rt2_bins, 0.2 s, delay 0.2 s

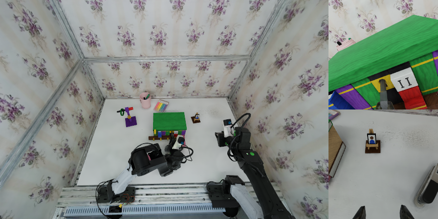R 277 -293 179, 80 11 -59, 13 -99 0, 43. L 308 -19 82, 100 4 -5, 1 -92 -40, 7. Camera -118 48 884, 64 -2 -77, -2 -100 0

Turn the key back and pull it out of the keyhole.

0 128 128 128 128 128 128 139 128 128 128 99 127 129 255
